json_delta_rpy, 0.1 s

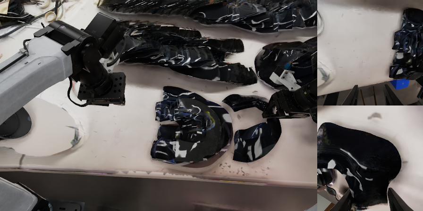R 334 -296 41, -10 38 -92, 21 -89 -39, 55. L 281 144 133, 2 -20 -98, 3 -98 20, 40. Camera 18 13 723, 41 3 -91, 11 -99 2

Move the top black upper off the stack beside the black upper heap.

{"right": {"position": {"x": 0.9, "y": 0.1, "z": 0.4}, "rotation": {"roll": 0.1, "pitch": -0.5, "yaw": 0.0}, "grip": 0.70}}
